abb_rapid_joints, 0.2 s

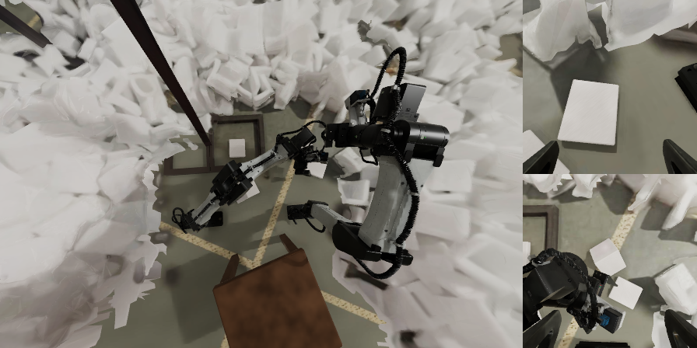R joints -12 76 98 -84 -7 -10, 272 -297 320, 47 2 -88, 1 -100 -2, 94. L joints -57 139 115 -35 40 38, 216 -283 93, -33 -69 -65, -93 34 10, 94. Camera 74 -6 772, 17 -5 -98, -8 -100 4
T_ROB_R: MoveAbsJ [-11.9,76.4,97.9,-84.3,-6.7,-10.3], vmax, fine, tool0;
T_ROB_R: g_MoveTo 94.0;
T_ROB_L: MoveAbsJ [-57.4,138.6,115.5,-34.9,39.9,38.1], vmax, fine, tool0;
T_ROB_L: g_MoveTo 94.0;

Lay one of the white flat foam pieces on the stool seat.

T_ROB_L: MoveAbsJ [-59.6,145.8,123.8,-28.2,42.7,38.2], vmax, fine, tool0;
